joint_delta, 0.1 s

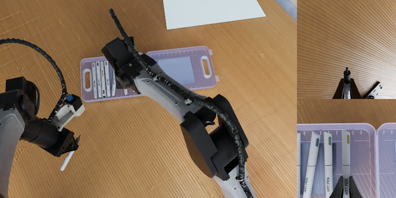R joints 33 136 109 -40 15 29, 486 30 24, 46 0 -89, 1 -100 1, 11. L joints 8 96 69 -72 22 43, 264 203 92, -8 -39 -92, -54 -75 37, 11. Camera 76 22 798, 39 -4 -92, -10 -99 0

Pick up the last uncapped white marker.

R502501497500495499489 L496488517488518492489
